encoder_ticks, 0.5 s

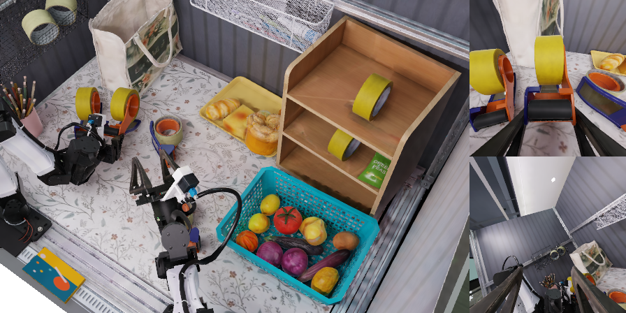R joints 46 51 15 71 -8 38, 182 -84 356, 47 68 56, 86 -22 -46, 71. L joints -35 89 15 48 -46 -22, 324 229 71, 92 25 -29, 27 -96 4, 60. Camera -249 -593 1248, 49 33 -81, 55 -83 -1
2567,2627,2215,2851,1953,2483,71,1649,3066,2214,2597,1520,1793,60

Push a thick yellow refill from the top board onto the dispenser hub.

2567,2626,2215,2851,1953,2483,72,1651,3125,2190,2643,1506,1786,19
